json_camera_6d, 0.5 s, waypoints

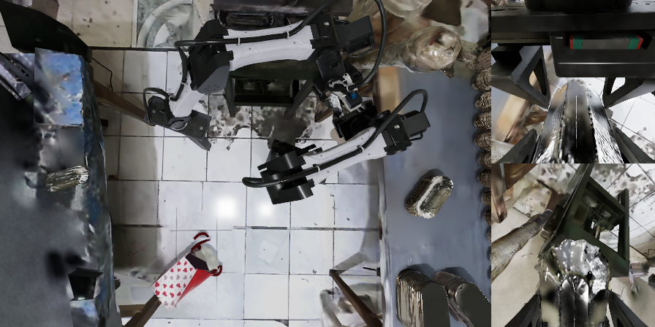R 300 -153 719, -9 -54 84, -84 49 23, 67. L 277 -188 697, 49 50 71, -84 48 25, 71. Camera 860, 3 -6 -100
{"right": {"position": [0.300, -0.153, 0.719], "rotation": [0.531, 0.686, 0.497, -0.843, 0.487, 0.229], "gripper": 0.067}, "left": {"position": [0.277, -0.188, 0.697], "rotation": [0.218, 0.724, -0.654, -0.843, 0.478, 0.248], "gripper": 0.071}}

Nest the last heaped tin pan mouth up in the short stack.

{"right": {"position": [0.301, -0.153, 0.719], "rotation": [0.532, 0.687, 0.494, -0.842, 0.487, 0.230], "gripper": 0.026}, "left": {"position": [0.275, -0.188, 0.697], "rotation": [0.221, 0.721, -0.657, -0.838, 0.485, 0.250], "gripper": 0.026}}
